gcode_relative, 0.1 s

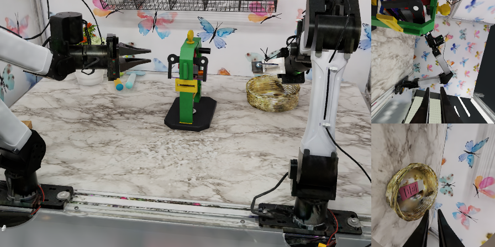R 520 -263 125, 78 29 -55, 54 12 83, 16. L 249 77 253, 29 -95 -6, 16 -1 99, 16. Camera -722 -154 617, 87 12 -48, 14 -99 0

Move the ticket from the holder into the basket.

T1 G91 G1 X0.0 Y0.0 Z0.0 A0.0 B0.0 C0.0 S16.0
T2 G91 G1 X0.0 Y0.0 Z0.0 A0.0 B0.0 C0.0 S16.2
